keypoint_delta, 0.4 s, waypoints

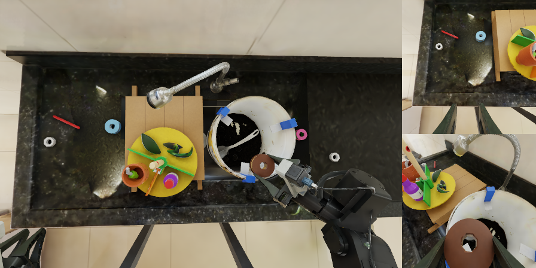R 192 477 -42, -68 51 53, 63 3 78, 57. L -319 430 -174, -2 82 57, 100 1 1, 30. Camera 692, 6 99 8, 100 -6 0

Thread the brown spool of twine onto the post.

R449465498527500534476496470 L499500499497499501506500501
